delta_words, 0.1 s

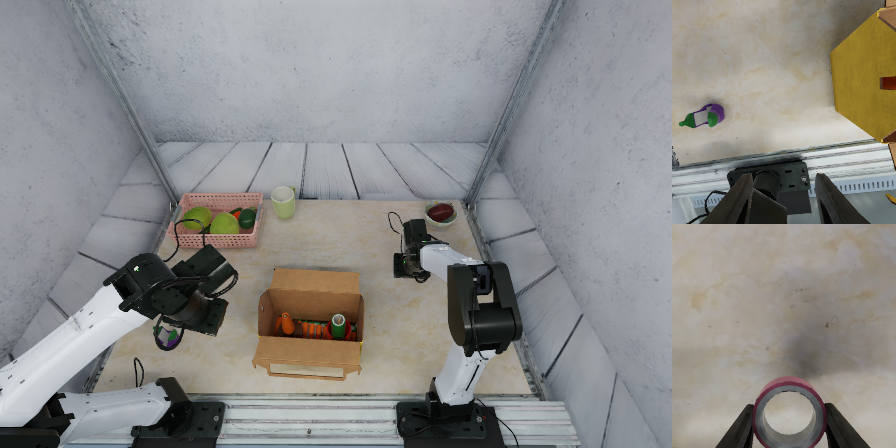R 220 822 537, 1 92 40, 100 1 -5, 48. L -268 640 294, -5 97 25, 98 10 -19, 46. Camera 875, 0 75 66, 100 -1 0

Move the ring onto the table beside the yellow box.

R left 28 up 6 away 19 tipaway 1 ccw 3 close 2 L left 30 down 19 near 3 tipnear 5 cw 2 tipleft 1 open 13
